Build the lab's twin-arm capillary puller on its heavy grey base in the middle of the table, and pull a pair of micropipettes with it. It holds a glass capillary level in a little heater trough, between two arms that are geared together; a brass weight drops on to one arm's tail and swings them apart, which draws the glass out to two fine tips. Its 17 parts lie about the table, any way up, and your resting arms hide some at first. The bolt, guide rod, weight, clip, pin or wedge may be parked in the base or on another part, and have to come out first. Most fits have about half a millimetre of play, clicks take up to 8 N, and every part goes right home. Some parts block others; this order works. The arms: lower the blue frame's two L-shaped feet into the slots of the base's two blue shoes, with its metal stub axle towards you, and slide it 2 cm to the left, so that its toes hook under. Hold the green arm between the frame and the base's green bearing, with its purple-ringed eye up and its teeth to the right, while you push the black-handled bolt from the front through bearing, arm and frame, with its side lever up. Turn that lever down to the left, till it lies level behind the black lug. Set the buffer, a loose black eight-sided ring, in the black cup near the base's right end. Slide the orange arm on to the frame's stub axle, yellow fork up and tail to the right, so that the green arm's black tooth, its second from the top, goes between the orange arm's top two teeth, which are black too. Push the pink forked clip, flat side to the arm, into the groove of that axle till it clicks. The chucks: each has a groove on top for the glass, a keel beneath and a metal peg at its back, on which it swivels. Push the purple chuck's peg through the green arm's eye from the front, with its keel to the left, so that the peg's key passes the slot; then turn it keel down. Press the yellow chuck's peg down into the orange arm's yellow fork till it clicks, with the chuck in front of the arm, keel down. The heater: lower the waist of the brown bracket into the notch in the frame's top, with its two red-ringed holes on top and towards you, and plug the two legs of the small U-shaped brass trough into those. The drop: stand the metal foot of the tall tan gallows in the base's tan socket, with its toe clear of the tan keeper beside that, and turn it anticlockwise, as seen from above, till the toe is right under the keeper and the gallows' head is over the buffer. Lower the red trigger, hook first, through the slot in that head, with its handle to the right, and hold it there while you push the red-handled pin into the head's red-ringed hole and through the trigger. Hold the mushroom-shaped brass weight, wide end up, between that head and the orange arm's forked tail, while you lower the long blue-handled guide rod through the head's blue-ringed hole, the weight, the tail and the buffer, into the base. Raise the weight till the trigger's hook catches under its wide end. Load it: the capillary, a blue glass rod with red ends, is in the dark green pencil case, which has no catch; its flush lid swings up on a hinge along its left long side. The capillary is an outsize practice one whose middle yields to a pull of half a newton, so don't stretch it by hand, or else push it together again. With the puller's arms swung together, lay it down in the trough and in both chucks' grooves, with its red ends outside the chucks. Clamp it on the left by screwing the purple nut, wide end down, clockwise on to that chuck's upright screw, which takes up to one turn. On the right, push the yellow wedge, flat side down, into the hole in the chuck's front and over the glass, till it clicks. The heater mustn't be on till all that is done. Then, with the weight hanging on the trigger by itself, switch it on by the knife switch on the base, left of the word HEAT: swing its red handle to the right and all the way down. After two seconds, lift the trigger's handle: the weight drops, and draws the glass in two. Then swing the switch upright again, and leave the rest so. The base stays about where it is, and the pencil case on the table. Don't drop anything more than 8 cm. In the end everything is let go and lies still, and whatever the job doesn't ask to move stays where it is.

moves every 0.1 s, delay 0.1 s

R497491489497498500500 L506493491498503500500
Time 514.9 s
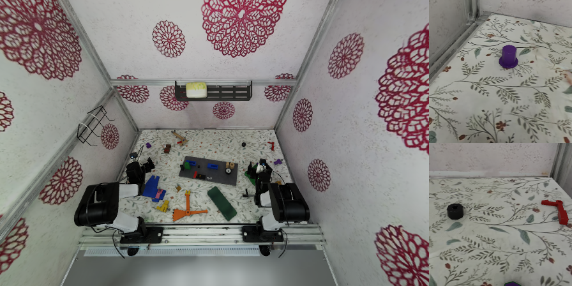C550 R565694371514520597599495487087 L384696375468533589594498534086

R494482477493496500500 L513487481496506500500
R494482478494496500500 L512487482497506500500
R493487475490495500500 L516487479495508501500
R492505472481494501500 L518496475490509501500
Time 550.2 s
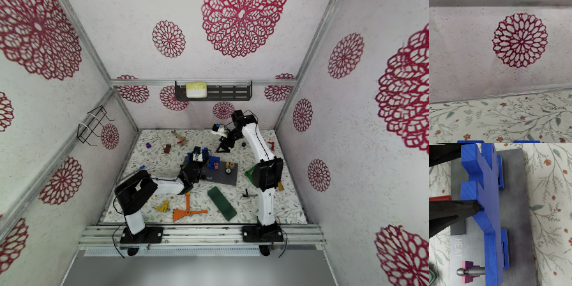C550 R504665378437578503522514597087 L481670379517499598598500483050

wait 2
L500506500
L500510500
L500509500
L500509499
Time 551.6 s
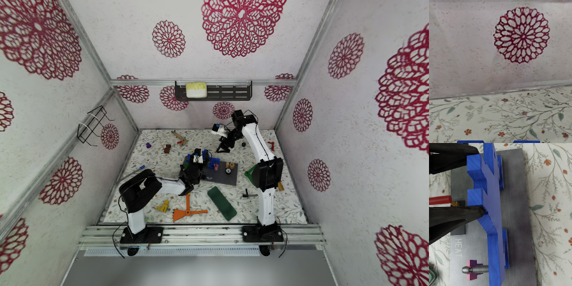C550 R504665378437577503522514597087 L481675380517499599599501483050

L500504499
L500504499
L500504499
L500505499
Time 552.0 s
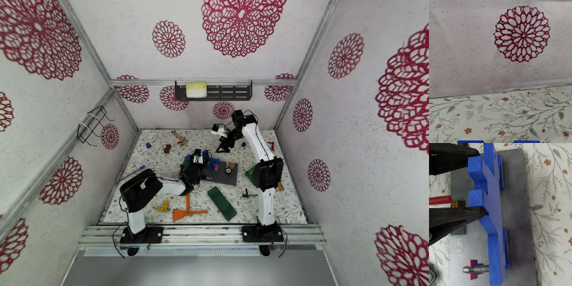C550 R504665378437577503522514597087 L481675379516499599599501484050

L500505499
L500504499
L500503499
L500502499
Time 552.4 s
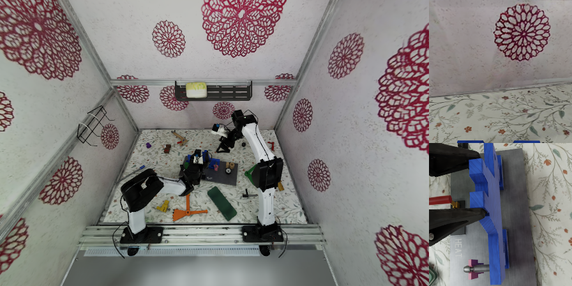C550 R504665378437577503522514597087 L481676379516499599599501484050

L500502499
L500502500
hold
hold
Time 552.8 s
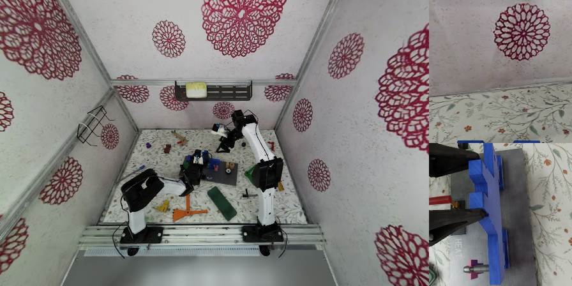C550 R504665378437577503522514597087 L481676379516499599599501484050

hold
hold
L500500500
L500501499
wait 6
L500501500
L500502500
L500503500499500500490
L500503500
L500503500
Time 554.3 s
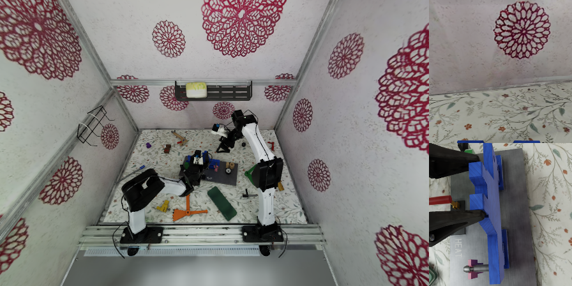C550 R504665378437577503522514597087 L481677379516499599599501484050

L500504500
L500504500
L500504500
L500504500
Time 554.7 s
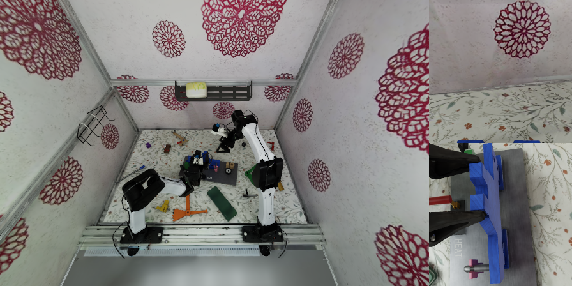C550 R504665378437577503522514597087 L481678379516499599599501484050

L500505500
L500505500
L500506500
L499505500
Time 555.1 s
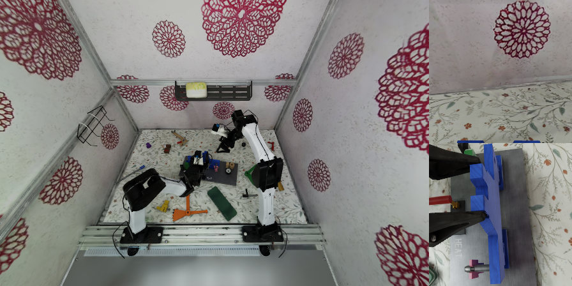C550 R504665378437577503522514597087 L481678379516499599599501484050

L499504500
L499503500
L500503500
L500503500
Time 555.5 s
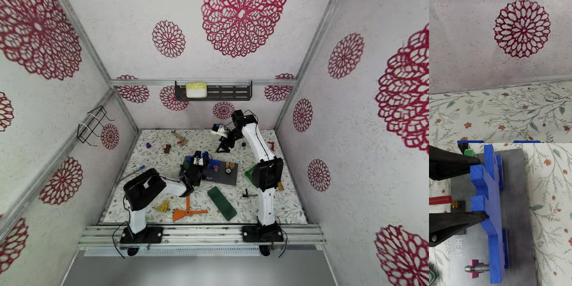C550 R504665378437577503522514597087 L481679379516499599599501484050

L500503500
L500503500
L500503500
L499503500
L499503500
L499503500
L500503500
L499503500
L500503500
L500503500
L500503500
L500503500
L500503500
L500503500
L500503500
L500502500
L500502500
L500502500
L500502500
L499502500
L500505501
L500507501
L500509501
L500508501
L500504501
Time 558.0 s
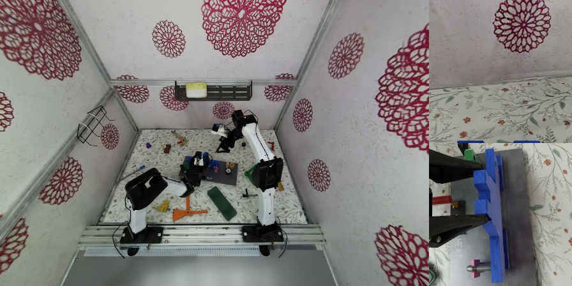C550 R504665378437577503522514597087 L481682379516501599599501484050

L500500500
hold
hold
L501500500501500500514
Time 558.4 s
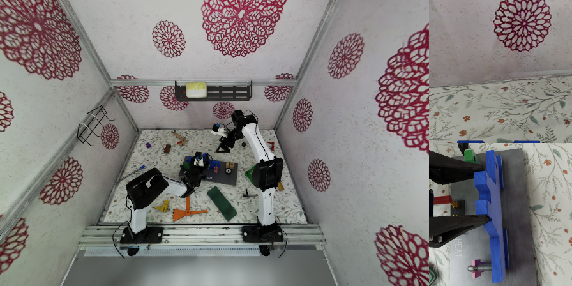C550 R504665378437577503522514597087 L481682379516500599599501484050

L500500500501500500511
L500500500501500500510
hold
L500502500
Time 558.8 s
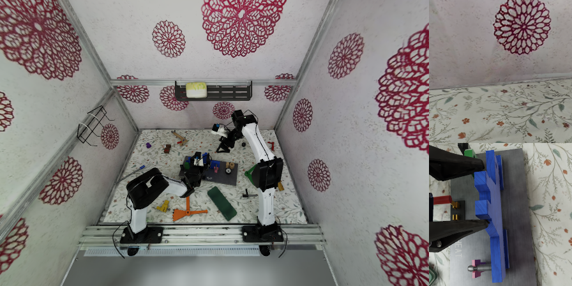C550 R504665378437577503522514597087 L481681379516499599599499484061

L500503500
L500504500
L500504501
L500504501
L500504500
L500504500
L500504500
L500504501
L500504500
L500504500
L500504500
L500504501
L500504501
L500504500
L500503500
L500503500
L500503500
L500503500
L500503500
L500503501
L500503501
L500503500
L500502500
hold
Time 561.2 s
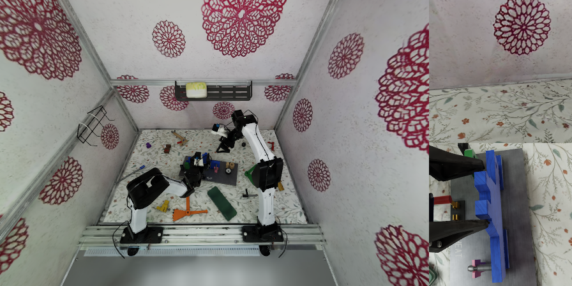C550 R504665378437577503522514597087 L481681379516499599599499484061

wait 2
R503502499498503503500 L499502492
R507504498496506505500 L498502484
R510509495492509509484 L496501477
R514505495492513512484 L496493475
R515505495493515514460 L494483478503499497500
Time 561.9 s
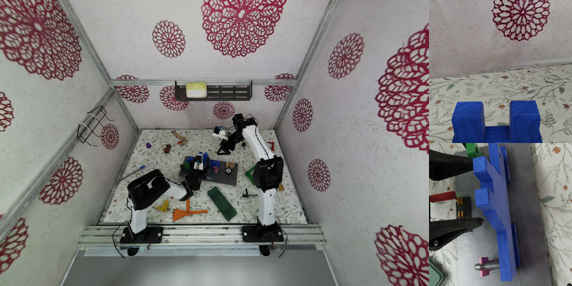C550 R506671376435576499527524593075 L481687374517503598598503483061

R513507496494516516460 L493477481505498495500
R511514497494516517460 L494477488505498495500
R511520499494516517464 L496480494504498496500
R511524501495515516476 L497482499503499496500
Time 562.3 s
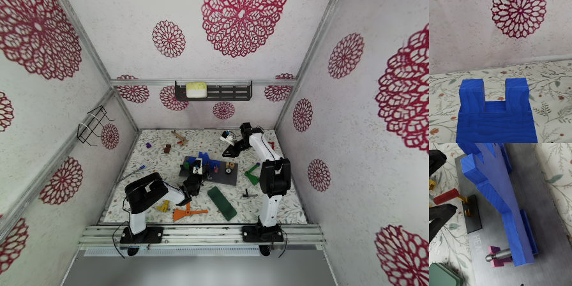C550 R512681372426567502540542581004 L480686368517503598598503483061

R510525503496515515500 L497482500503499496500
R506517505499512513500 L498483500503499497500
R506516506501511512500 L498484499503500497500
R506517506501510512500 L498484499503500497500
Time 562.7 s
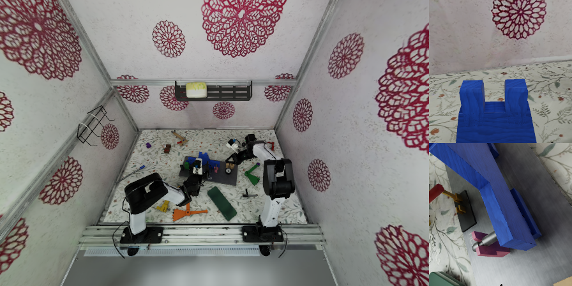C550 R516693370420559506546555570000 L480686368517502599599503483061

R507516505501509511500 L498484499503500497500
R502516505501508510500 L499484500503500497500
R497516507502506508500 L499483500503500496500
R496512506502504506500 L499486500503500497500
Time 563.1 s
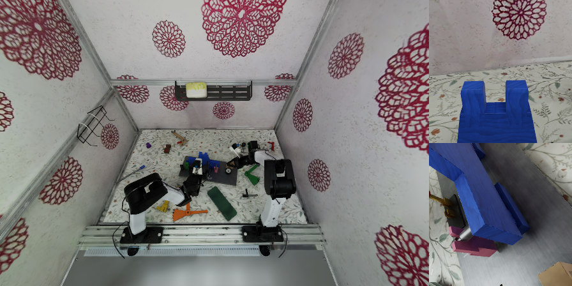C550 R517699370416553511547561564000 L480685368517502599599503483061

R491510507502503504500 L499489500502500498500
R487508506502501503500 L499490500
R485509505502501502500 L499490500
R486508503 L499490500
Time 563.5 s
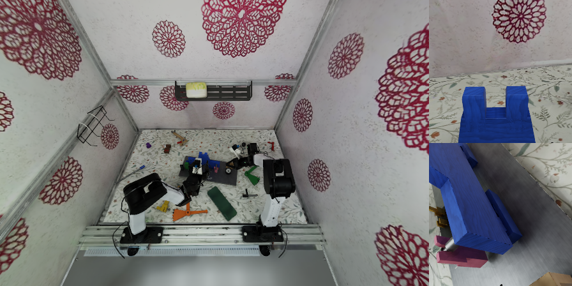C550 R516702372415551515548562562000 L480684368517501599599502483061

R489508502 L499491500
R491508503 L499491500
R491509502 L499491500
R491510501 L499491500
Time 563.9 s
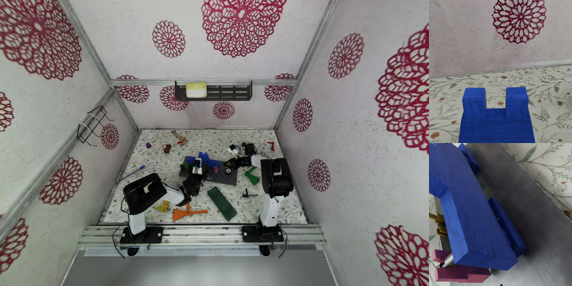C550 R512703373414549515547562563000 L480684368517501599599502483061

R491511501 L499491500
R493510501 L499491500
R496509501 L500493500
R499508501 L500497500
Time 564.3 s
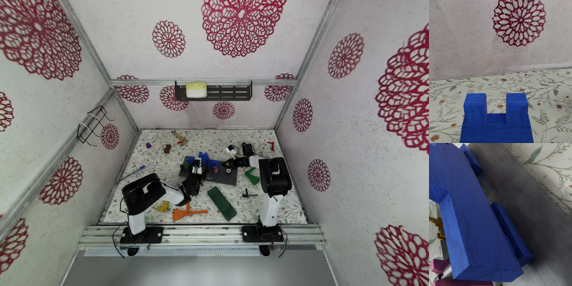C550 R510704373414548514546563563000 L480682368517500599599501483061

R500507501
R500507501
R500508500
R500508500
R500508500
R500508500
R500508500
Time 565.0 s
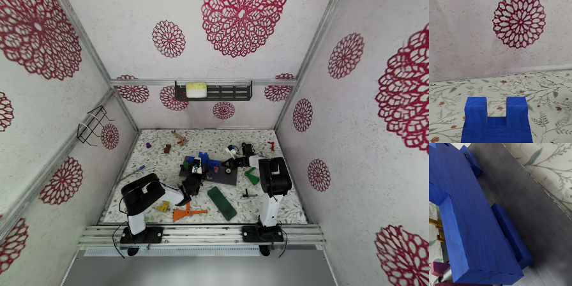C550 R509704373414548515546563563000 L480682368517499599599501483061

R500507500
R500506500
R500505500
R500505500
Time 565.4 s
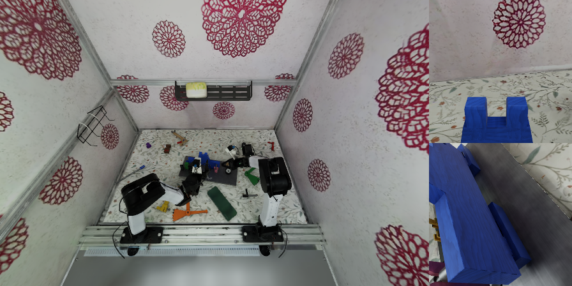C550 R509705373414549515546562563000 L480682368517499599599501483061

R500503500
R500503500
R500503500
R500503500
R500503500
R500503500
R500502500
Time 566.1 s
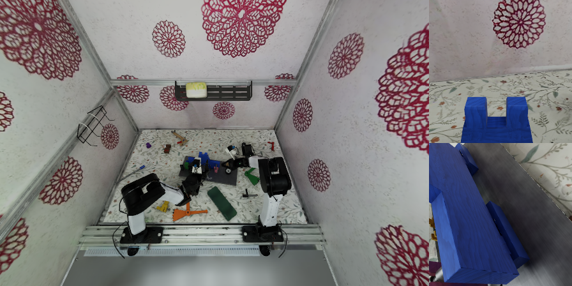C550 R509706373414549516547562563000 L480682368517499599599501483061

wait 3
R497500500
R495500500500499501500
R493499501
R492499501
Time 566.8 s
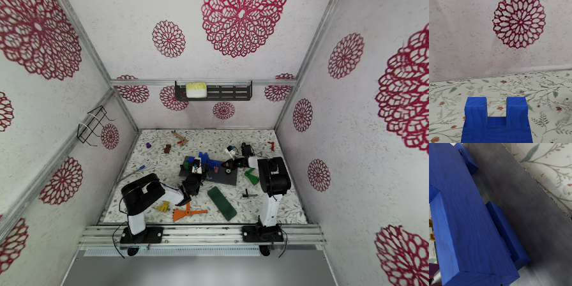C550 R508706373414550515547562563000 L480682368517499599599501483061

R492497503
R491496503502500501500
R492496504
R491496504
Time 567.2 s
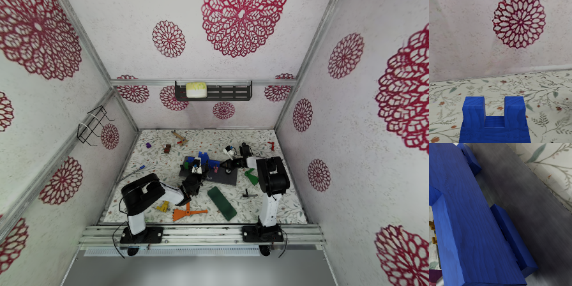C550 R506706373414549515546562563000 L480682368517499599599501483061

R491496503
R491496503501499501500
R491496503
R490496503
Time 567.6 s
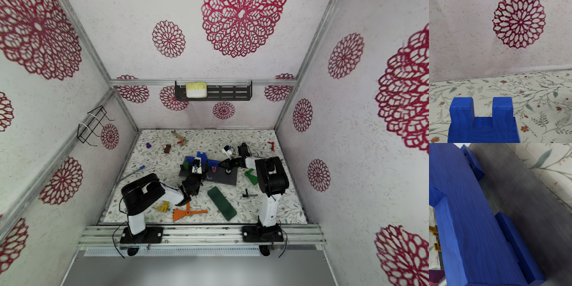C550 R504706373414549514546562563000 L480682368517499599599501483061

R490493504503498502500
R489490503504497503500
R491490504504498503500
R493490504503498503500
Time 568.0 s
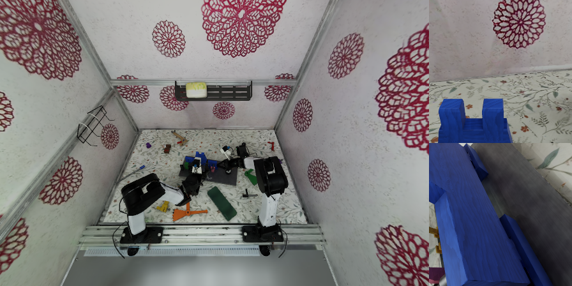C550 R502706372414549514545562564000 L480682368517499599599501483061

R494491504503498503500
R494491504504498503500
R494491504504498503500
R494490504504498503500
R494491504504498503500
R494491504504498503500
R494491504504498503500
R494491504504498503500
R494491504504498503500
R494491504504498503500
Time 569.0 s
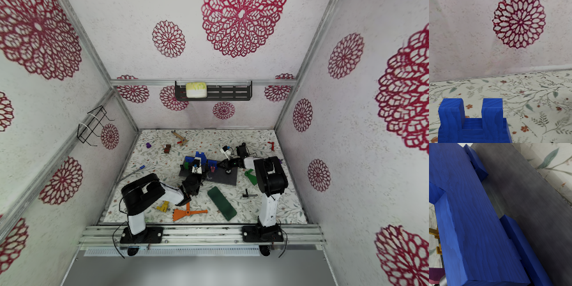C550 R502706372414549514546563563000 L480682368517499599599501483061

R497493504503499502500
R500495505503500501500
R502496506502501500500
R505498506
R505498506
R507498505
R509498504
R510498503
R509498503
R507498502
R506498501
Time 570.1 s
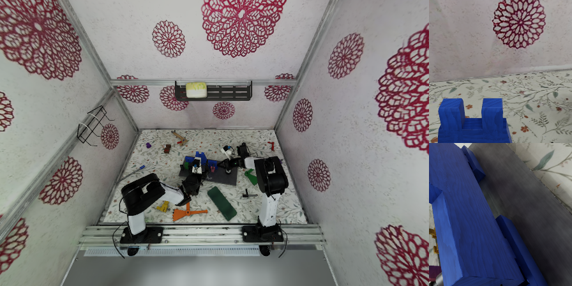C550 R503706373414549515546562564000 L480682368517499599599501483061

R505498501
R505498501
R505498501
R505498501
R505498501
R505498501
R503498500
R500498499
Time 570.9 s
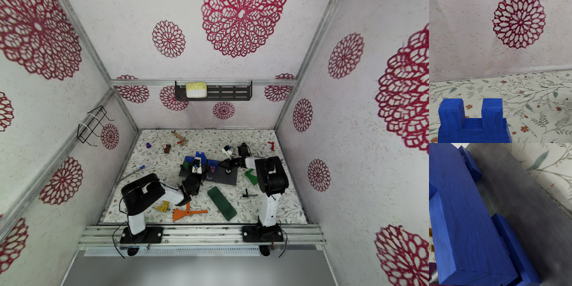C550 R504706374414549516547561564000 L480682368517499599599501483061

R499497499
R499497499
R499497499
R499497499
R499497499
R499497499
R499497500
R499497500
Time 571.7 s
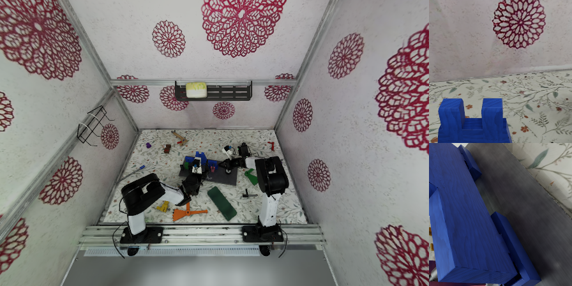C550 R504707373414549515546562564000 L480682368517499599599501483061

R499497501
R500497501
R500497501
R500497501
R500497502
R500497502
R510492500
R520486498501501500500
R528480496
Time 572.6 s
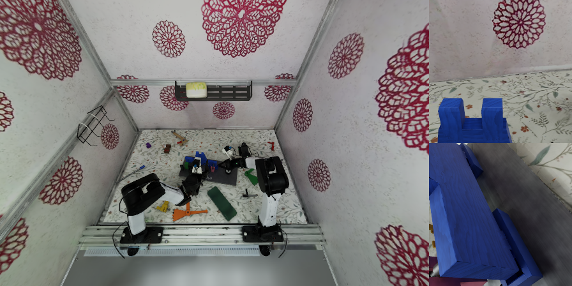C550 R506707373414549514546563563000 L480682368517499599599501483061

R529473493502501499500
R525470485502503495500
R521472479501506491500
R521476470500510487514
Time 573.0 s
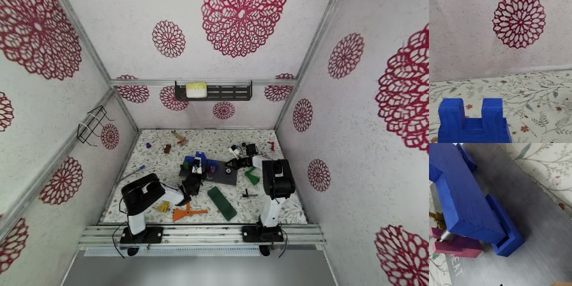C550 R515699371416551519550561561000 L480682368517499599599501483061

R526486464497514483508
R524496471495514485505
R526500473494516484512
R529503470494518482515
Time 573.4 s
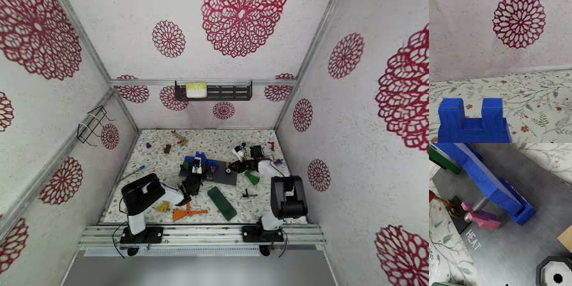C550 R520693361425560527563553557013 L480682368517499599599501483061

R526504473494516484508
R527503472495517483515
R529506470495518482515
R525510472494515484508
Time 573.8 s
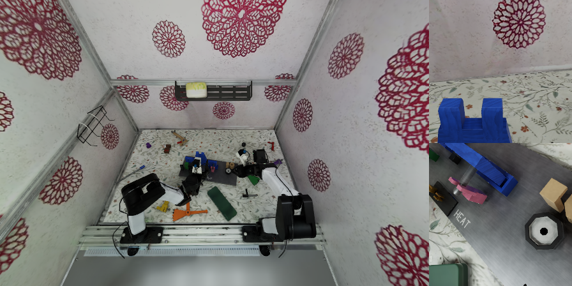C550 R527691353438570535577545546035 L480682368517499599599501483061

R528510470494517483500
R530512469494518482500
R525513472495515484500
R528514470495516483500
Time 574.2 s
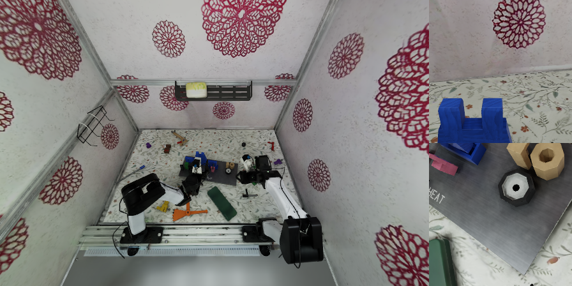C550 R533692345451578540586536535035 L480682368517499599599501483061

R529516471495517483500
R527517472495516484500
R526516474496516485500
R525515479497515486500
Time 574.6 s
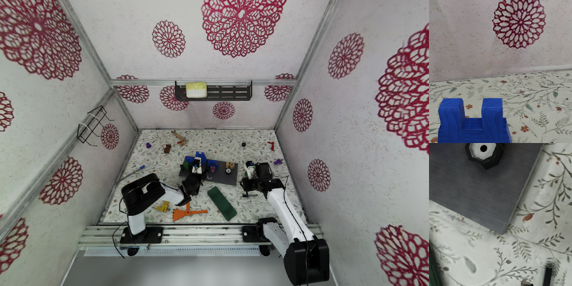C550 R538695337466584542594525525035 L480682368517499599599501483061

R524515481497514487500
R522513484498512489500
R518510488498510490500
R516509490499509491500
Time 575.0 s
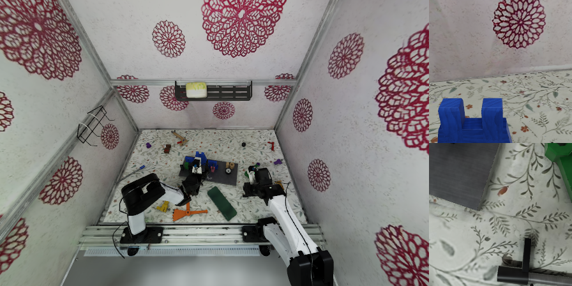C550 R543698332478588543597517515035 L480682368517499599599501483061

R514508491499508492500
R514508491500508493500
R514508492500507493500
R513508492500507493500
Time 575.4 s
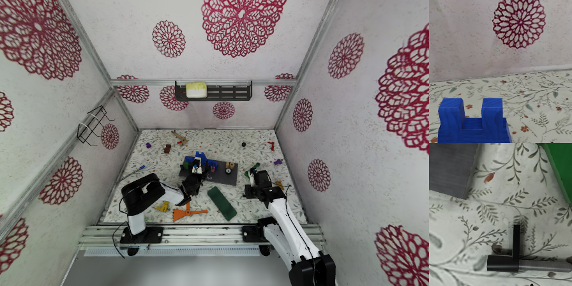C550 R545699329484589542599513511035 L480682368517499599599501483061

R512507494500506493500
R510505496500505494500
R509504498500505495500
R508503499501504496500
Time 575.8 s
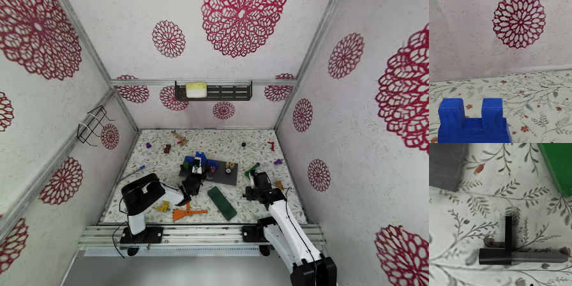C550 R546700327487590542599510509035 L480682368517499599599501483061

R507503499501503496500
R507502500501503496500
R507503500501503496500
R507503500501503496500
R507502500501503497500
R507502500501503497500
R507502500501503497500
R506502499501503497500
R506502499501503497500
R505502499501503497500
R506502500501503497500
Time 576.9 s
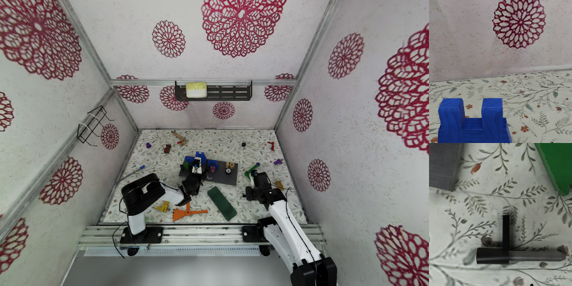C550 R547701327488590542599510508035 L480682368517499599599501483061

R505503500501503497500
R505503500501502497500
R505502500501502497500
R504501500501502497500
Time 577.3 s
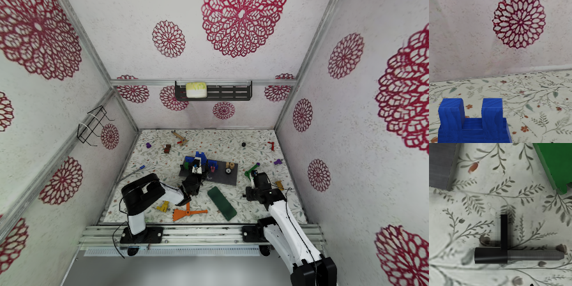C550 R547701327489590542599509507035 L480682368517499599599501483061

R504501501501502497500
R504501501501502497500
R505501501501502498500
R504500501501502498500
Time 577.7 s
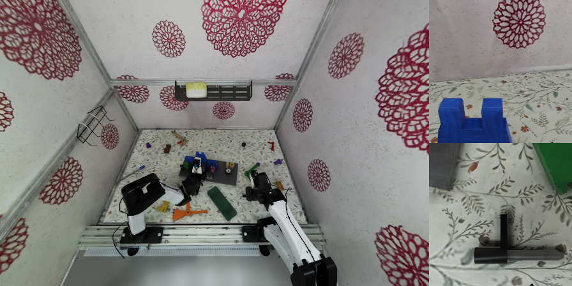C550 R547701327489590542599509507035 L480682368517499599599501483061

R504500501501502498500
R504500500501502498500
R504500501502502498500
R506500501501502498500
R507500502
R507500502
R506499502
R504499502
R504499502
